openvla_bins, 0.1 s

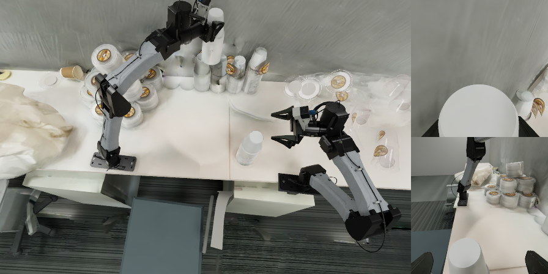R 246 -39 783, -99 -8 14, 13 -90 42, 91. L 37 -436 822, 71 -54 45, 69 67 -29, 66. Camera 984, 2 -42 -91

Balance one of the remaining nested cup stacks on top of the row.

128 129 129 127 127 127 254 128 128 129 128 128 129 112
